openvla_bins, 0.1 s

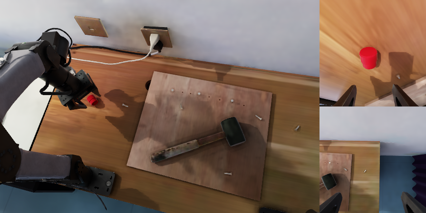R 429 -20 386, 18 -17 97, 97 16 -16, 92. L -221 -24 718, 31 37 88, 78 -63 -1, 56. Camera 709, -11 -32 -94

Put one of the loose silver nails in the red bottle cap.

127 128 130 128 128 126 244 129 129 127 141 121 128 155
